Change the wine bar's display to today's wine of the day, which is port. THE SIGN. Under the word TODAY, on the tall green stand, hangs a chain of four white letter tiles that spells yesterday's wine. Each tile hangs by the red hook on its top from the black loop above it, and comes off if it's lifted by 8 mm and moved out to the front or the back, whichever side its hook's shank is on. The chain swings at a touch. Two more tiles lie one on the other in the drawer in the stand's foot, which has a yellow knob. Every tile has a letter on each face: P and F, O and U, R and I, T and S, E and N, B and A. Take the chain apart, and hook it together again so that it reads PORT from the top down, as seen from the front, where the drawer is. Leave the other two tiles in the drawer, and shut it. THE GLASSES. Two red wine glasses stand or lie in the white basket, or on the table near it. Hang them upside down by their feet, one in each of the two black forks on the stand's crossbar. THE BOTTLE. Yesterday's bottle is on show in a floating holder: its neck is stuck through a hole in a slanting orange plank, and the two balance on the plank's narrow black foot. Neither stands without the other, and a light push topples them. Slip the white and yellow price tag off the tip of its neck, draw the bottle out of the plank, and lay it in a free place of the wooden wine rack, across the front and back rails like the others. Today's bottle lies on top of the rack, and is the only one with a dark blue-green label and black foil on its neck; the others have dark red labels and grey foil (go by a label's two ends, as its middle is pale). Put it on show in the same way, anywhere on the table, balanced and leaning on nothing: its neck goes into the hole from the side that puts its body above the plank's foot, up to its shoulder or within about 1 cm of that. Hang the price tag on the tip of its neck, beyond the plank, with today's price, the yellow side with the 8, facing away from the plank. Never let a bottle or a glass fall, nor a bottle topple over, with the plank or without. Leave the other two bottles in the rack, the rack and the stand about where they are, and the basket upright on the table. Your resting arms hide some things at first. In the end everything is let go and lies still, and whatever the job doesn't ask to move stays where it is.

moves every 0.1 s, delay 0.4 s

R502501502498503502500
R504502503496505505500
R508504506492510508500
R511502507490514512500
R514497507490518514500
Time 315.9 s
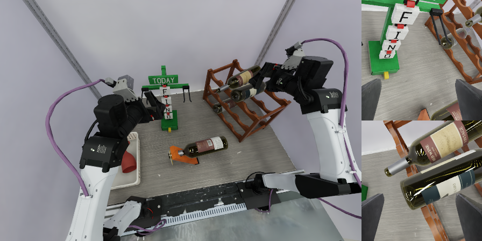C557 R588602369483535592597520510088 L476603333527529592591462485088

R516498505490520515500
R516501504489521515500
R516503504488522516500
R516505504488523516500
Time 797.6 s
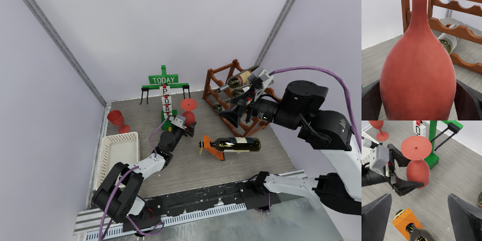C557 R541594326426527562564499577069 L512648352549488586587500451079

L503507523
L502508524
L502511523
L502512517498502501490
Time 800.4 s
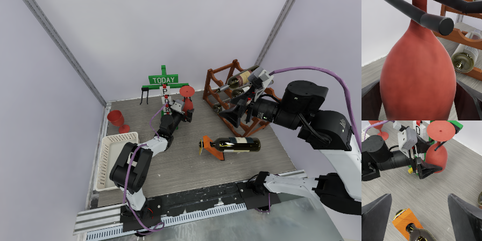C557 R541594326426527562564499577069 L511651373550489586586501450079

L499512499
L499513499
L499514498
L499516498
L499516497
L498517496
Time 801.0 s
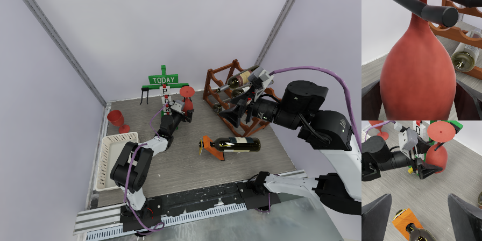C557 R541594326426527562564499577069 L511653373550489586586501450079

L498515496
L498513495
L498511495
L498510495
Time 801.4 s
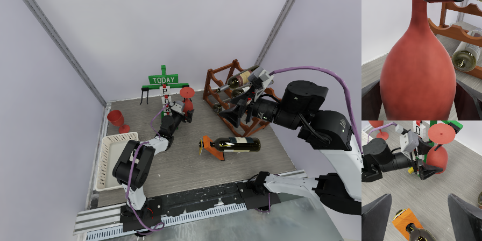C557 R541594326426527562564499577069 L511655374550489586586501450079

L498511495
L498511495
L498511496
L499506498
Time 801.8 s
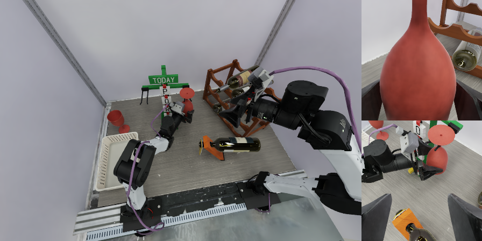C557 R541594326426527562564499577069 L511655374550488586586501450079

hold
hold
hold
hold
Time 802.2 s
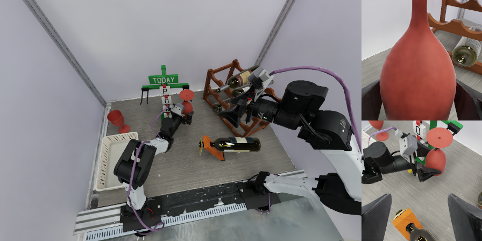C557 R541594326426527562564499577069 L511658373550489586586501450079

hold
L500500500500500500514
L500500500500500500510
L500500500500500500509
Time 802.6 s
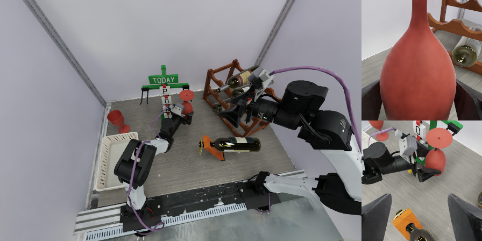C557 R541594326426527562564499577069 L511658373550489586586501450079

hold
L500502500
L500502500
L500502500
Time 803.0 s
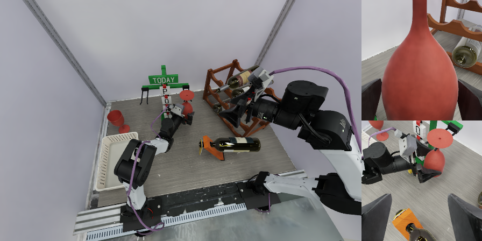C557 R541594326426527562564499577069 L511657373550488586586501450088

L494503489
L488503478
L481502467
L478486461503500498500
L473473466506502495460
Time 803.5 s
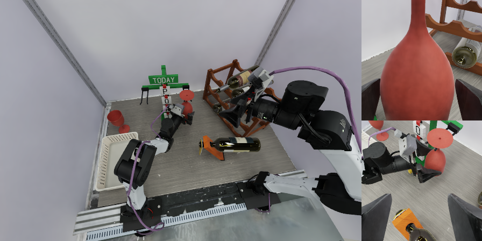C557 R541594326426527562564499577069 L510658372550488586586501450088

L470472472507503494460
L465481483505505493460
L462492488502506492486
L463496490500509491491
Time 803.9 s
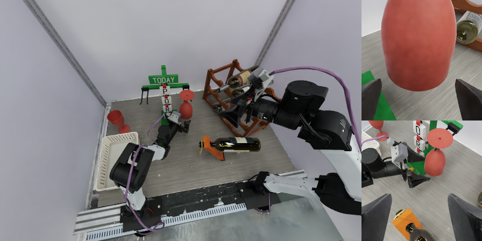C557 R541594326426527562564499577069 L504665361549496587587499450078

L478492491501509493500
L481494494500510493500
L481499497498511493500
L472506500496511492500
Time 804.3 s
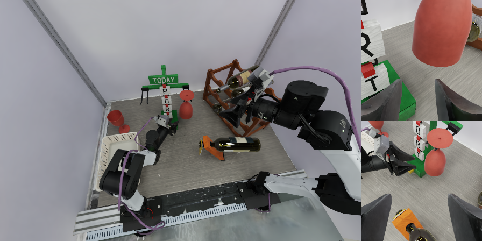C557 R541594326426527562564499577069 L489665358549493587587493451037

L474508502496508493500
L478505508496508493500
L481498514497510493500
L474496521497509492500
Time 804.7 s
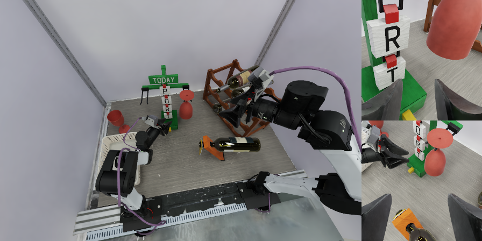C557 R541594326426527562564499577069 L479666357553491585583486447037

L476496518497506494500
L481498521495506493500
L487497526493507493500
L484497535491506492500
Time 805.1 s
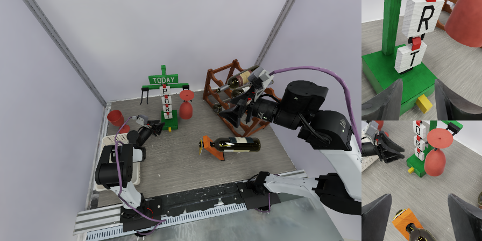C557 R541594326426527562564499577069 L469669360556492583579476444037

L480499541487503491500
L483500542485501490500
L487501544483501490500
L492503533485501492500
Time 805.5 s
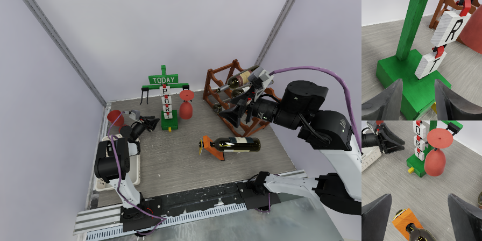C557 R541594326426527562564499577069 L461668369558491581575468443037

L491502534483498492500
L490501536481496491500
L489497540480495490500
L485495541478491489500
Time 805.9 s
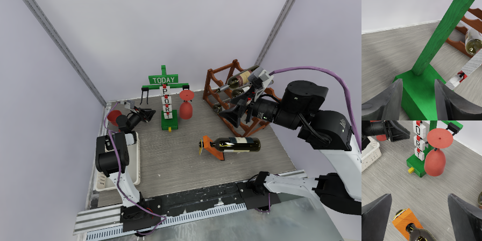C557 R541594326426527562564499577069 L457666381558493581573458445037

L482498537475489487500
L479501529473486485500
L477501522473484484500
L475502510473482484500
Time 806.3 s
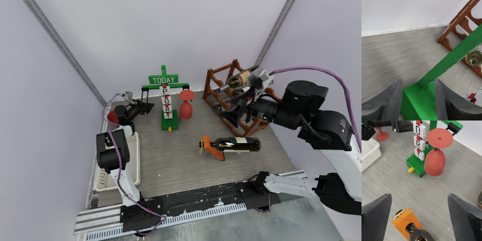C557 R541594326426527562564499577069 L453663391555499583570447453037

L474500504474481484500
L473492498476481484500
L474480493479481485500
L476467490482481486500
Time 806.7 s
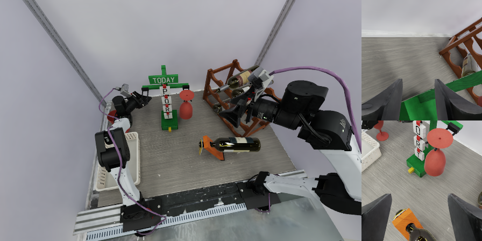C557 R541594326426527562564499577069 L448662398546511588566429475037

L477456487485481486500
L478452486487481486500
L478455485487481486500
L479461483485481486500
